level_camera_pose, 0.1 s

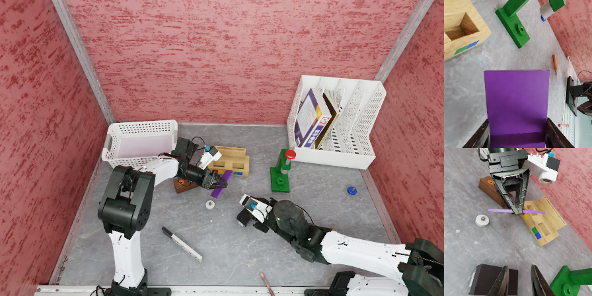R 115 750 392, -54 42 73, 54 -49 68, 28. L 14 789 489, 86 51 -3, 40 -71 -58, 55. Camera 884, 2 77 64, 100 -2 0
R529687348446542573554451568028 L503697372586551497540429442055

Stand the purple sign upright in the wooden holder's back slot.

R529689347439538569534434567028 L503698367580557482529437428015
